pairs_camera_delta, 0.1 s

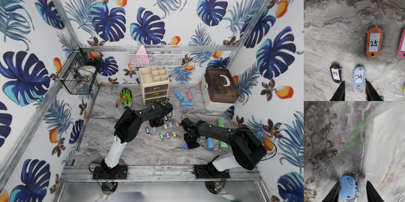R 253 305 868, 1 66 75, 25 72 -64, 41. L 13 180 933, -22 53 82, 95 -7 30, 33. Camera 892, 0 -62 -79

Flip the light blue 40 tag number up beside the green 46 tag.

R: position x=-3 y=-3 z=+7 rotation rx=+1.3 ry=-0.3 rz=+0.3 grip=+1 | L: position x=+0 y=-8 z=-12 rotation rx=+0.8 ry=+1.1 rz=-0.8 grip=-1
